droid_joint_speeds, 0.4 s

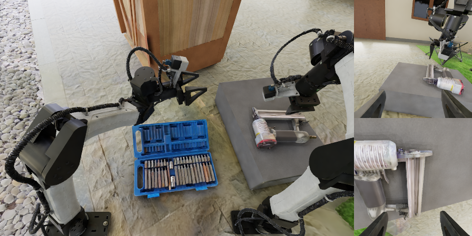R joints -14 104 116 -92 0 -104, 343 -393 254, 16 -4 -99, 99 0 16, 69. L joints -34 114 75 47 42 -12, 398 -88 291, 25 -96 11, -96 -24 12, 75. Camera -6 7 684, 55 -4 -84, -1 -100 4

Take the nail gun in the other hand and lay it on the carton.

[0.00, 0.00, 0.00, 0.00, -0.01, 0.00, 0.25, 0.00, 0.00, 0.00, 0.00, 0.00, 0.00, 0.22]
